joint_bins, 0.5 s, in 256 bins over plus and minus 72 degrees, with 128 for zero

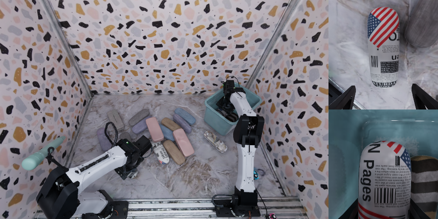R joints -3 143 133 -63 10 45, 549 -366 70, 30 -19 -93, -76 -65 -11, 61. L joints -41 75 49 -66 -14 -90, 167 208 81, 14 19 -97, 75 -66 -2, 85. Camera -130 58 878, 64 -3 -77, -2 -100 2

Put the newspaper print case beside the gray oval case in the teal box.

128 135 134 128 128 128 68 132 130 116 144 128 131 229
